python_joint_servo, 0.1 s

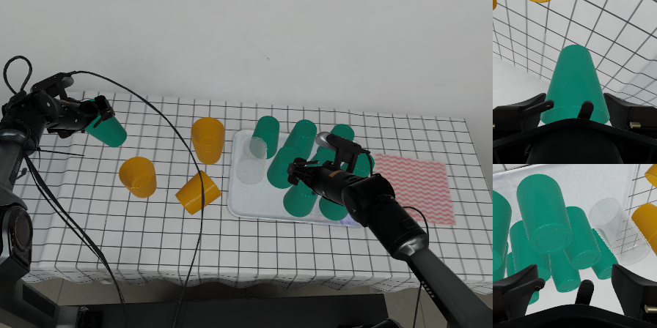R joints 24 75 -54 -5 37 37, 326 -167 183, 55 19 -82, 12 95 29, 83. L joints 6 101 -76 -20 39 -5, 453 341 147, 53 -9 -84, -34 89 -31, 78. Camera 5 10 838, 45 -5 -89, 4 -100 8
right.servo_j([0.426, 1.306, -0.950, -0.088, 0.640, 0.648])
right.gripper.move(0.083)
left.servo_j([0.105, 1.767, -1.331, -0.347, 0.673, -0.086])
left.gripper.move(0.078)

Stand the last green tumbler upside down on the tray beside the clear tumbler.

right.servo_j([0.377, 1.292, -1.008, 0.124, 0.688, 0.552])
right.gripper.move(0.099)
left.servo_j([0.109, 1.717, -1.329, -0.518, 0.751, -0.034])
left.gripper.move(0.037)
